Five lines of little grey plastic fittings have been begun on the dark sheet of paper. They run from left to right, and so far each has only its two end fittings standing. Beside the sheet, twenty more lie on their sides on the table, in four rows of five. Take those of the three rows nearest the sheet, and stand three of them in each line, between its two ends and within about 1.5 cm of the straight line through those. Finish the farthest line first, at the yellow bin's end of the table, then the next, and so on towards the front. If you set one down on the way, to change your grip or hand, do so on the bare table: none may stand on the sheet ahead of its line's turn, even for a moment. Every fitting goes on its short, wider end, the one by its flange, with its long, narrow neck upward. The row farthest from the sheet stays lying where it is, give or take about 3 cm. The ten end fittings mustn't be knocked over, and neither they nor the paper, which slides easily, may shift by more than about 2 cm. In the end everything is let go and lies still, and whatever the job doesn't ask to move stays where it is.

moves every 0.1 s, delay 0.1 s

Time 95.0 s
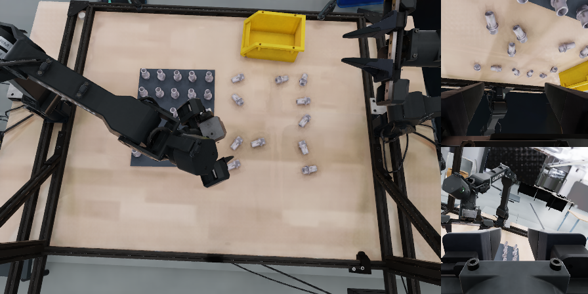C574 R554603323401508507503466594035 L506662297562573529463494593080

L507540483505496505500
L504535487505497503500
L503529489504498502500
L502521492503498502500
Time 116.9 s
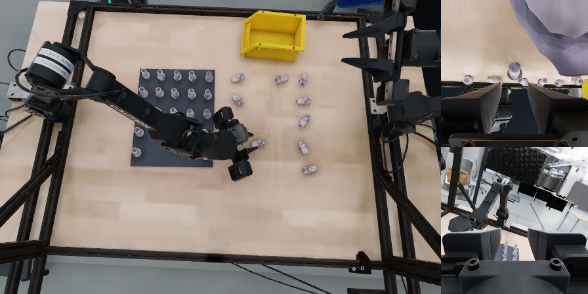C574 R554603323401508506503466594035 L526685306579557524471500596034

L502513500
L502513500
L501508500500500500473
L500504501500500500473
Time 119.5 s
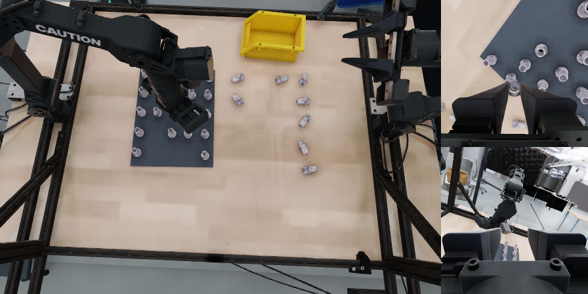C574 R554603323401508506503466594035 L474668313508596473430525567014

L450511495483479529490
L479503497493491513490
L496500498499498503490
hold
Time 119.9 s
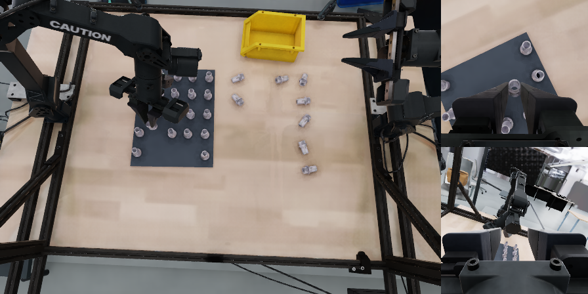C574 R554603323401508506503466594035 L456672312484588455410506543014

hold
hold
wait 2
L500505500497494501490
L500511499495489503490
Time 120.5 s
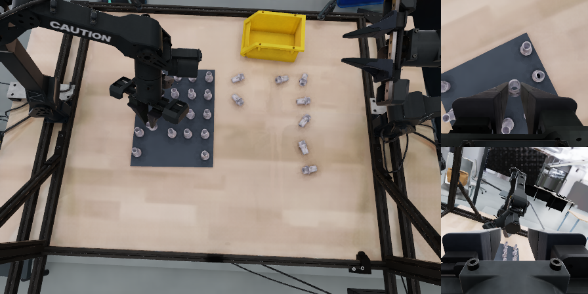C574 R554603323401508506503466594035 L456672312485588454410506543014

L500514500494486504490
L501514499494486504490
L501513499494486504490
L500513499494486504490
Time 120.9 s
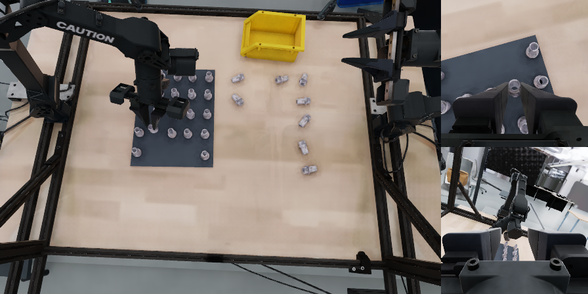C574 R554603323401508506503465594035 L456677312489584447404505527014

L500513499494486503490
L500513499494486504490
L500512499496492503490
L500509500499497501490
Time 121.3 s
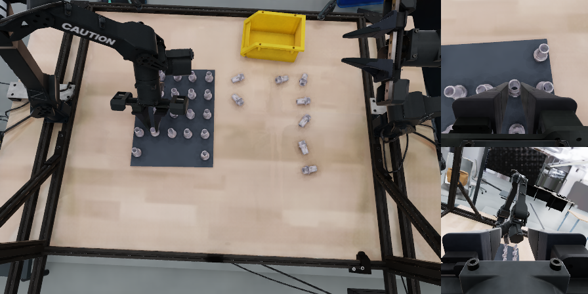C574 R554603323401508506503466594035 L457682311496579439400501507014

L500506500500500500521
L500503500500500500521
L500495500500500500517
L499488500
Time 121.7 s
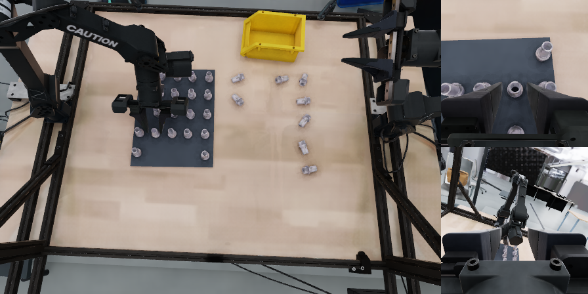C574 R554603323401508506503466594035 L457684311497578438400500504033

L511471507505497502500
L523457514510493505500
L529448518512490506500
L527450519512490506500
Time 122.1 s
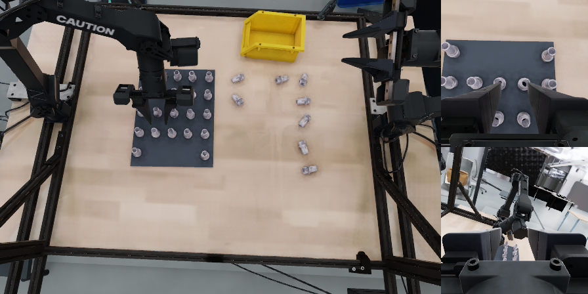C574 R554603323401508506503465594035 L463672315497583445400496498034

L516470511507494504500
L505490503503499501500
hold
hold
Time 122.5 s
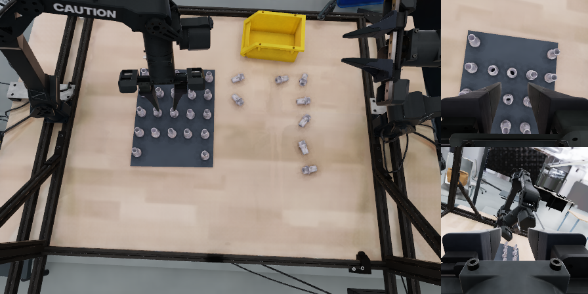C574 R554603323401508506503465594035 L469662318497588452401491491034

hold
hold
L506503503500498500500
L524508511502492500500
L546515523505484500500
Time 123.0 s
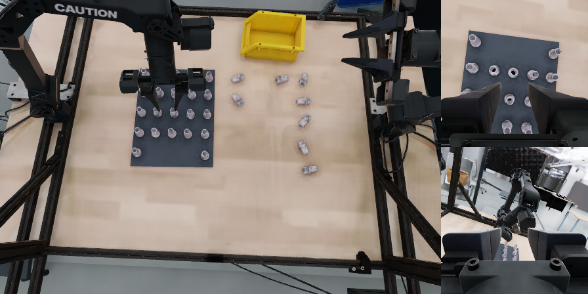C574 R554603323401508506503465594035 L471663319498588452401492490034

L563522533506477499500
L570528539506474498500
L570532541505473497500
L562531540504474497500
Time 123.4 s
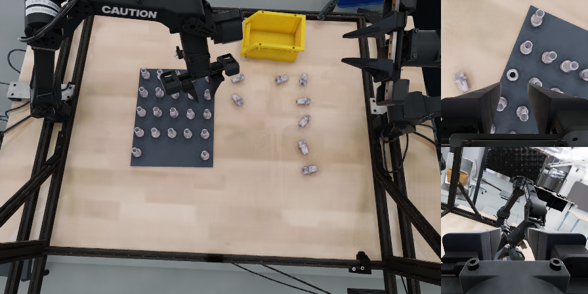C574 R554603323401508506503465594035 L495673331512591462409495459034

L549526533503479497500
L530517521502486498500
L512507509501494499500
L503501502
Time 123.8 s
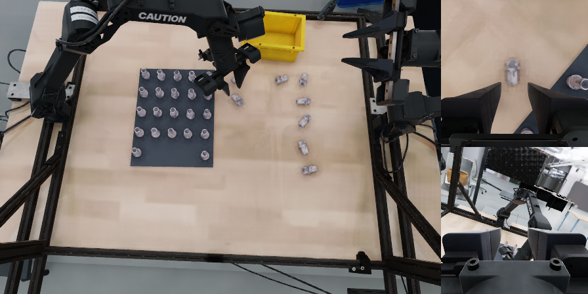C574 R554603323401508506503465594035 L512683342524592470422500437034

hold
hold
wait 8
L500505499
L502510498
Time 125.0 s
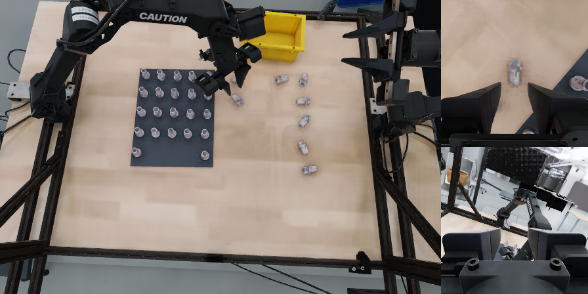C574 R554603323401508506503465594035 L512683342524592470422500437034

L501514498
L502514498
L501514498
L501514499
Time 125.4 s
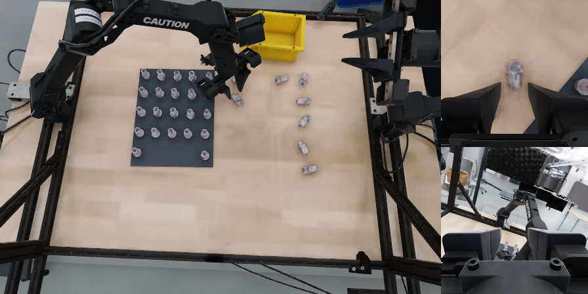C574 R554603323401508506503465594035 L513688341524592470422500437034

L500509500500500501472
L500505500500500501472
L500496500500500500483
L500489500500500500493
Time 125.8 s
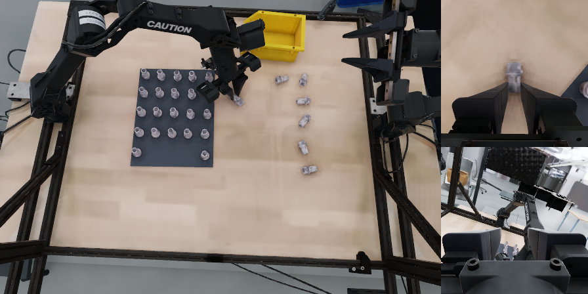C574 R554603323401508506503465594035 L513691341523593470422500437014

L490475486508498498493
L480463472515497495493
L486475479512498496490
L495492494504499498490
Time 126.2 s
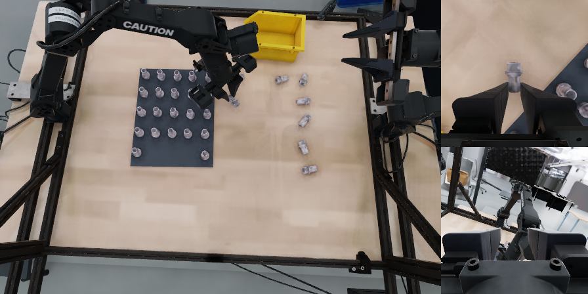C574 R554603323401508506503465594035 L509681334528594482424510436014

L499500502
hold
hold
hold
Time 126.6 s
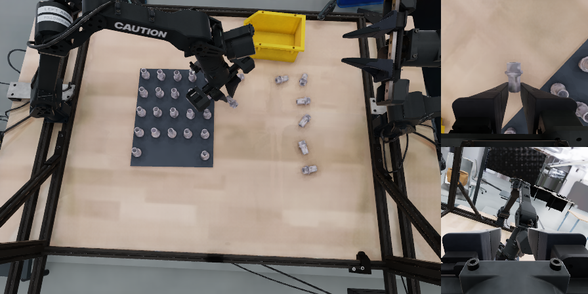C574 R554603323401508506503465594035 L508680334529594484424512436014

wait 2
L490489486507504501490
L480479472514508501490
L474474464518509502490
L473474465518509502490
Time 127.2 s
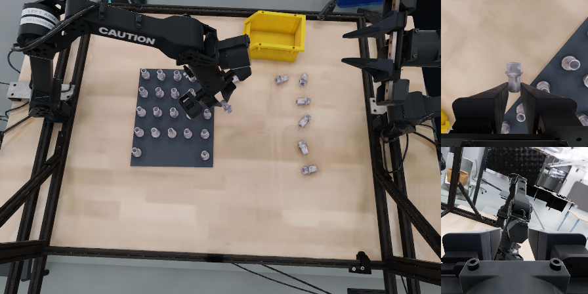C574 R554603323401508506503465594035 L503674327527596493419519444014

L474474467517509502490
L474475467517510501490
L481487476518510501490
L489498487518509501490
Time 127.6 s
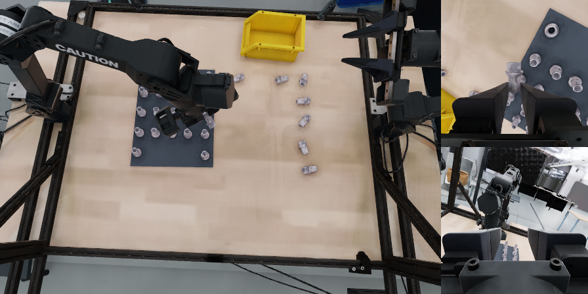C574 R554603323401508506503465594035 L493664314527595513412530462014

L493505493518509502490
L493506492518510502490
L493506492518510502490
L493506492518509502490
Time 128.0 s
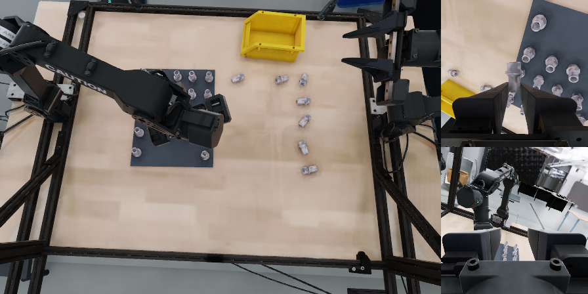C574 R554603323401508506503465594035 L490665310529590532408536483014

L494506492518509501490
L493506492518510501490
L493506492518510502490
L494506492518510501490
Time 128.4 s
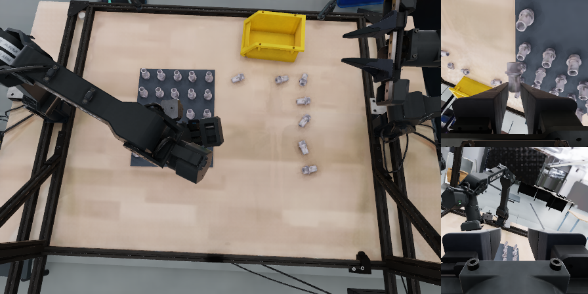C574 R554603323401508506503465594035 L487666307534582547407537502014

L494507492518510501490
L494507493518510502490
L495507493518509502490
L495507492518509501490
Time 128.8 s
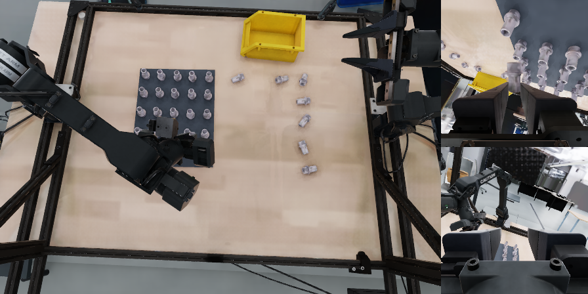C574 R554603323401508506503465594035 L485669304542567562409532527014

L494508492518510502490
L495508493518510502490
L495509494518510501490
L495510494518510501490
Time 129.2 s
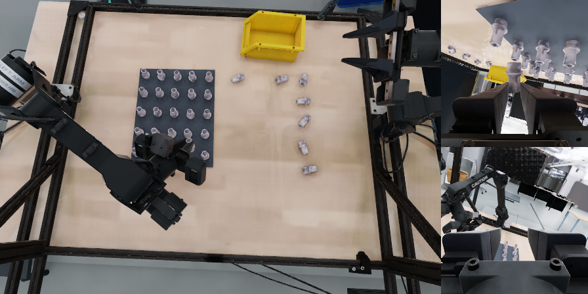C574 R554603323401508506503465594035 L483671301550551570414522546014

L496510494518510501490
L497510494518509501490
L497511496518509501490
L498512497518509501490
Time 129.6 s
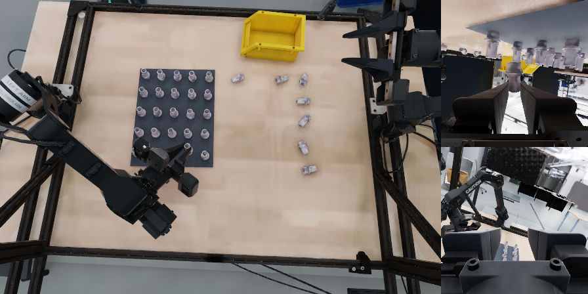C574 R554603323401508506503465594035 L481675299559535572421510560014

L498513498511506502490
L499513498503502501490
L499513499
L500514500
